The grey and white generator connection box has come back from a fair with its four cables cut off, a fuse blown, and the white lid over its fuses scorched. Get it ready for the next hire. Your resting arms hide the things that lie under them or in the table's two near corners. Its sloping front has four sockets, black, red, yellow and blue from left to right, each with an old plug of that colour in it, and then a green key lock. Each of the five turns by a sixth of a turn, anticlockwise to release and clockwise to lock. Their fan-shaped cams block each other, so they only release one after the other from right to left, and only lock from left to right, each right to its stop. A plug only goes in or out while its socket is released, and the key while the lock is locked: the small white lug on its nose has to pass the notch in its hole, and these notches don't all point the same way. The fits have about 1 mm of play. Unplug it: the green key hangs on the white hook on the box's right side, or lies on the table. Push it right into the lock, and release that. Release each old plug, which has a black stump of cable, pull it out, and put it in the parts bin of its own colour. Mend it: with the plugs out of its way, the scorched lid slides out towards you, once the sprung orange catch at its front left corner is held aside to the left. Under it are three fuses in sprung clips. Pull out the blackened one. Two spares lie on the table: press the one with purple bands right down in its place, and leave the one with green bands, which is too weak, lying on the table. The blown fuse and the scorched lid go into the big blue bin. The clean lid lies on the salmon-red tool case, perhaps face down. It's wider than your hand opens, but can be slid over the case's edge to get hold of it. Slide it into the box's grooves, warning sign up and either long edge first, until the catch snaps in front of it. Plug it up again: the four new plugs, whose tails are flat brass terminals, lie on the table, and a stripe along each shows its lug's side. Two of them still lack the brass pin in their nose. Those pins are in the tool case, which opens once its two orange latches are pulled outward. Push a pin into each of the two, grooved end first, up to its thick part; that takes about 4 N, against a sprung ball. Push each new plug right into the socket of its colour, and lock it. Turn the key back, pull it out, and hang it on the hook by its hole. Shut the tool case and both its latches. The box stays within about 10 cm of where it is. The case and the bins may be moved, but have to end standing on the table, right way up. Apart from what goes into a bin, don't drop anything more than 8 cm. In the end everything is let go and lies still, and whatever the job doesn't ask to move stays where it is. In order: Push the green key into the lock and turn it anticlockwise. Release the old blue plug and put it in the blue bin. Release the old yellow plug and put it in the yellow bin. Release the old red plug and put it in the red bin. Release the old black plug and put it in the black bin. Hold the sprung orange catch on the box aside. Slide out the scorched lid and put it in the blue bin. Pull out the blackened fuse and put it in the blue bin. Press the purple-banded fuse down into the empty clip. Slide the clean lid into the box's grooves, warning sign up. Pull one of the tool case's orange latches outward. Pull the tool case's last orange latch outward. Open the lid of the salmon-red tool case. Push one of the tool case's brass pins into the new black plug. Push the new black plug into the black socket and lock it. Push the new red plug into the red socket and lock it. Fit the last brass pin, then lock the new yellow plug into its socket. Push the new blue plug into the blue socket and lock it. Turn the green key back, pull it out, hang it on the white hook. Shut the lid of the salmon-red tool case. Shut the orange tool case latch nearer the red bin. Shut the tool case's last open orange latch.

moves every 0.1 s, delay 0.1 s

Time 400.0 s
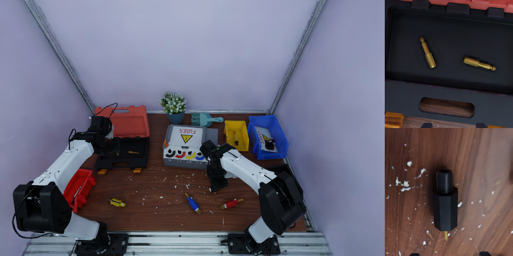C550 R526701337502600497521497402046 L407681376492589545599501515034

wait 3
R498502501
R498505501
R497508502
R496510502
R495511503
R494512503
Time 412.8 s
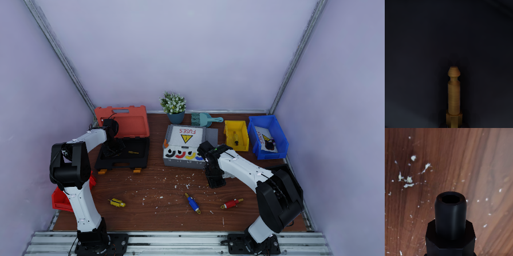C550 R523702337502600499523498403026 L396715388490598515585501552010

R496488489506489502490 L505457496
R499489488506488502490 L508447495505502500490
R501492486506488501490 L511440494507504499490
R500490483507486501490 L513435491508505499490
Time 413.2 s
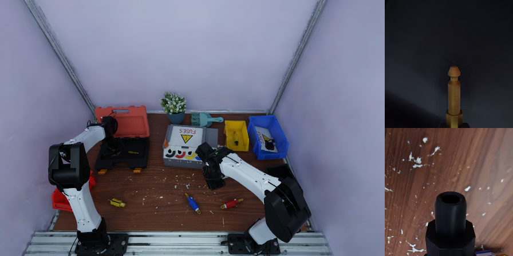C550 R521698336499600506533506406026 L397709385491599511586502552010

R499491487506488501490 L511444495508505499490
R499491488507487501490 L516447494509509499491
R501492486508486501490 L521450492509512498491
R501492484508485501490 L522452491510514498491
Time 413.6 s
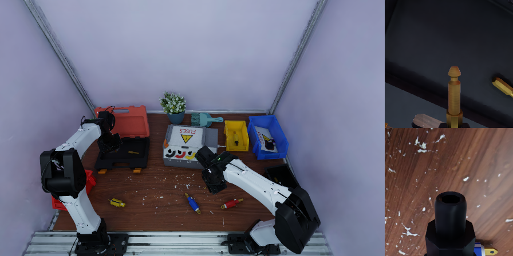C550 R520694332497599513543513411026 L401697383493599516588499547010

R500488483510483503490 L527453496513517498491
R499487482511481503490 L531459501514520497491
R500487480513478503490 L536468506514523497491
R500486480514478503490 L538473510515525496491
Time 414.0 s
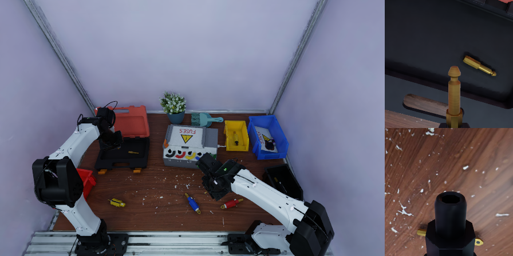C550 R519690327491597521557523421026 L409687382499597524595493532010

R502488480514478502490 L538476516517526496490
R502489481514478502490 L537474519519526496490
R503492482514478502490 L538473522521526495490
R503492483515478503490 L539472523521526495490
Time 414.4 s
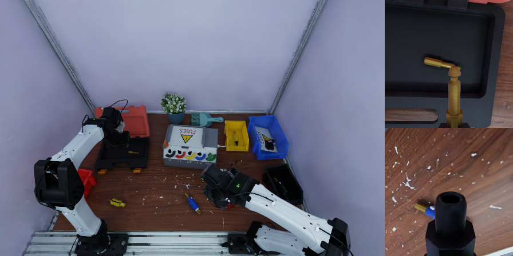C550 R519685320481593531571535439026 L420686384510595530599487508011

R503494484515478503490 L540472524522526495490
R502494485515478503490 L541471524522526495490
R501494486516479504490 L541472522523526495490
R500494487516479504490 L541474520522526496490
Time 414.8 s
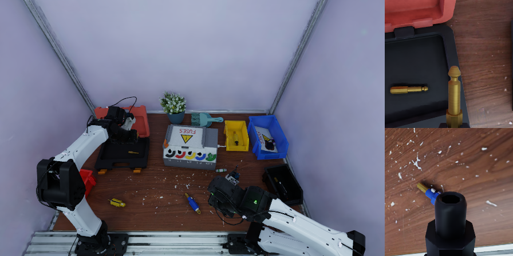C550 R520682314470587538581545462026 L431684389523590538597483482011

R500495487517479505490 L542475517523526496490
R500495489517479506490 L542474516523526496490
R499497494513485504490 L543474514523526496490
R497497499509492503490 L542472514524526496490
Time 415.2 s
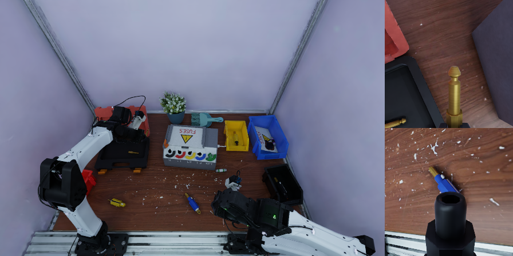C550 R521680309457580542584553486026 L442681392536583543589484457011

R495498502505496502490 L543472512524525496490
R495499503504497502490 L543473510524525496490
R495499503503498502490 L543473507524525496490
R495500502503498503490 L542473506524525496490
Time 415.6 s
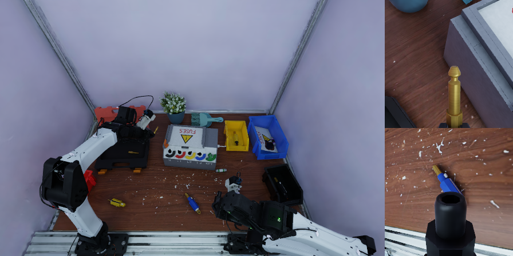C550 R522679308455578543585553492026 L453678393548575546576490436011

R495499502502499503490 L541472504525525495490
R497499502 L541472502525524495490
R498497501 L542471500526524495490
R499498501 L542470499526524495490
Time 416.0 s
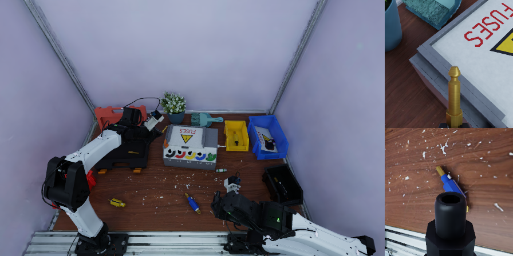C550 R520679309453577544584554494026 L464675393560566545560500420011

L541469497526524495490
L539469495527524495490
L538469492527524495490
L539469490527524494490
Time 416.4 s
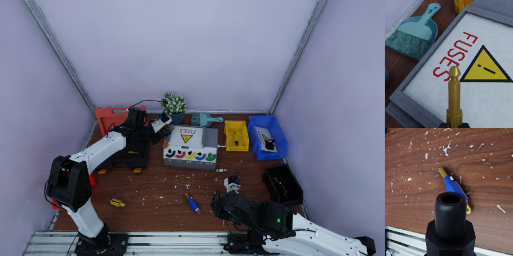C550 R520679309453576545583555495026 L474671391571557542542514410011

L538468488527523494490
L537468486528523493490
L535468484528522493490
L534468483528522493490
